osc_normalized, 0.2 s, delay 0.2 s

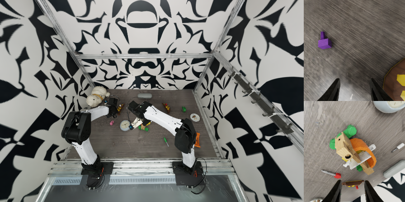R 294 -9 145, 31 -3 -95, 75 62 23, 36. L 424 316 30, 39 39 -84, 60 -79 -9, 46. Camera -54 -57 801, 63 -1 -78, -1 -100 1

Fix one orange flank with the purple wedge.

[0.062, -0.022, -0.020, 0.157, 0.073, -0.113, 0.21, -0.027, 0.132, -0.052, 0.033, -0.053, 0.078, -0.02]
